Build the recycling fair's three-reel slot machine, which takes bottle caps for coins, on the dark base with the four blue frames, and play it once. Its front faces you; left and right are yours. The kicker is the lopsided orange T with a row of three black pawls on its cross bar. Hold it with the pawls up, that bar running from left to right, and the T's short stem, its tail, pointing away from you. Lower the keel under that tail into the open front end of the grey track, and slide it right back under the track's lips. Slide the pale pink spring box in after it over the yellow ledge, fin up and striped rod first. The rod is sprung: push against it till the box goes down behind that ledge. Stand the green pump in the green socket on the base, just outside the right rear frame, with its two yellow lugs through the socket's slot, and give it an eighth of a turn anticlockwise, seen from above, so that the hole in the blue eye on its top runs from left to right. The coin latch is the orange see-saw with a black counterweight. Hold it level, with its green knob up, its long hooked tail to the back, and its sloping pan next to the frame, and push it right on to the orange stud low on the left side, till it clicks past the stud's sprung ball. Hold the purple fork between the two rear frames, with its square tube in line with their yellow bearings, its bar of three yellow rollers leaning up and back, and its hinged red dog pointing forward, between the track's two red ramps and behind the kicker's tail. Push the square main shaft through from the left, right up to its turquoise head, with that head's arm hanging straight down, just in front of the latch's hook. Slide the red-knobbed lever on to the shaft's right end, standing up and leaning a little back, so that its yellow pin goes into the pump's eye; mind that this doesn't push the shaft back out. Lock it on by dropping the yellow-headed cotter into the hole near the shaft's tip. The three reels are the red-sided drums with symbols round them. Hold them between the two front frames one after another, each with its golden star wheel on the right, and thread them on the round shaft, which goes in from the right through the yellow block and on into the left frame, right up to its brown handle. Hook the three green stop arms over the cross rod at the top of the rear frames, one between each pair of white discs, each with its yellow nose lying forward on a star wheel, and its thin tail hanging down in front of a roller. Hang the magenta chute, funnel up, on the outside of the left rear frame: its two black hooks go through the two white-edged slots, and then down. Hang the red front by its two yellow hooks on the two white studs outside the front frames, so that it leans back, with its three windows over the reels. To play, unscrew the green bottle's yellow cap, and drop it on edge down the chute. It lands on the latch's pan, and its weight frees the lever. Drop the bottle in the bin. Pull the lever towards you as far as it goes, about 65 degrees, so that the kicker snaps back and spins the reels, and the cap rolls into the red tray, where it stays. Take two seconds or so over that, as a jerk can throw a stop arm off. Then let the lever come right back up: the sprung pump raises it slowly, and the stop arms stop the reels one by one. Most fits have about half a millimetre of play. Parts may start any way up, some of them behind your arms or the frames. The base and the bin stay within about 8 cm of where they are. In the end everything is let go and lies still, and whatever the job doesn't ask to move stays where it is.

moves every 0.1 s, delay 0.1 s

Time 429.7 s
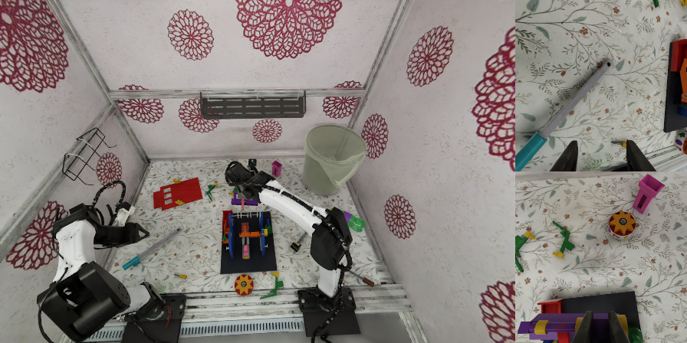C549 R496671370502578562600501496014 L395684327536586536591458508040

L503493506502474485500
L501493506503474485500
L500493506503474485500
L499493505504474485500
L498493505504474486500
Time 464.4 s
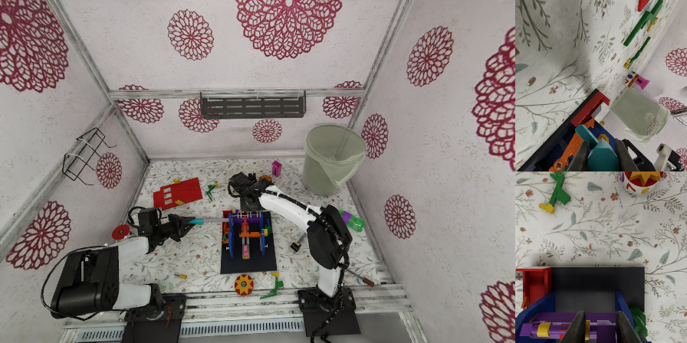C549 R497688362497590544600501506027 L434702351566549557499424565026

L493503503494490503500
L487504507496490504500
L486505508497490505500
L486504509498490505500
L486503510499490506500
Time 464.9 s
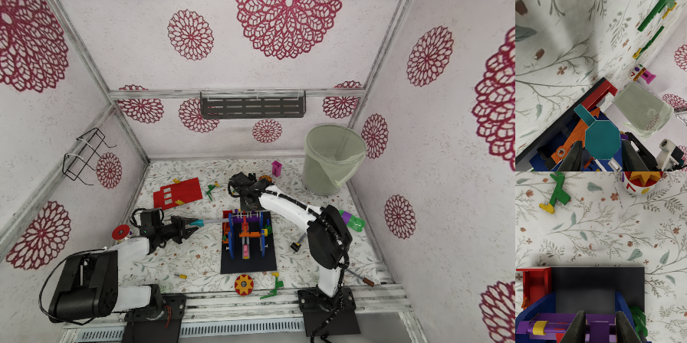C549 R497688362497590544600501506027 L437702348569550553498428570032

L487503510500490506500
L487504510500491506500
L489504509500493506500
L491504507500495505500
L494503505501496504500
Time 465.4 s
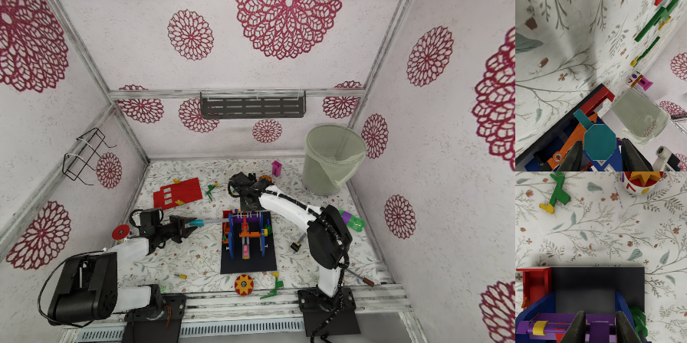C549 R497688362497590544600501506027 L435703350563553557496429570032

L496501504501498502500
L498500503
L500499502
L501498501
L501498501
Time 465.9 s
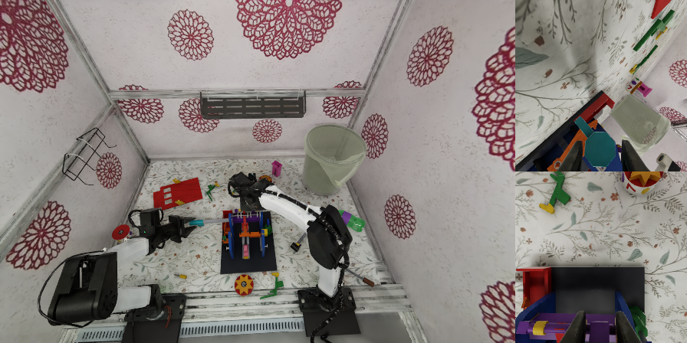C549 R497688362497590544600501506027 L433703350561554558496429571032

hold
L501499501501500500468
L501499500501501500468
L500499500500500500481
L500500500500500500481
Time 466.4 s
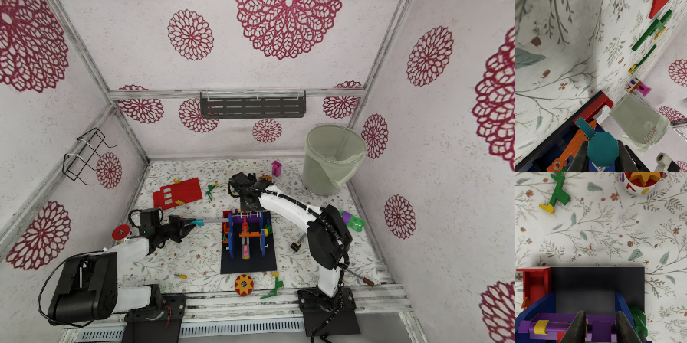C549 R496688362497590544600501506027 L433703351561554558496429570020

L501500500500500500481
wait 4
L499500501502500500490
L500500502
L502499502505501500490
L505499503507503501490
L508500502507504501490
L512500500506506500490
L500500500500500500490
hold
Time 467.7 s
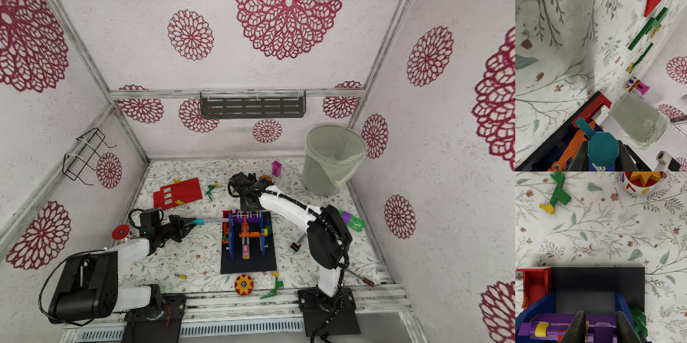C549 R496688362497590544600501506027 L434703351561552560497426568020

L500500499
hold
L501500499498500500514
L501500498497499499513
L501500498497499499512
L501500498497500499500
L501500498
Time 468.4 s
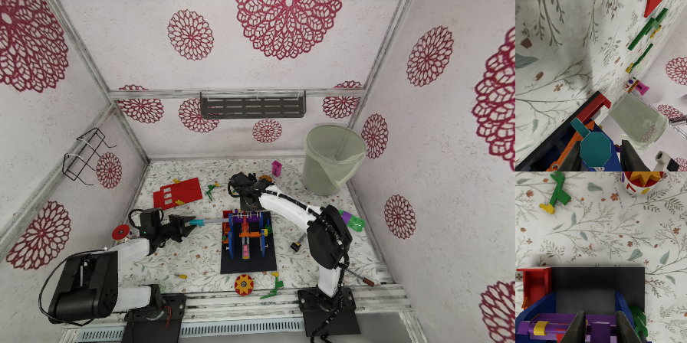C549 R496688362497590544600501506027 L434703351561552560496427568032

L501500498
L501501497
L501502496
L501501497
L501500498
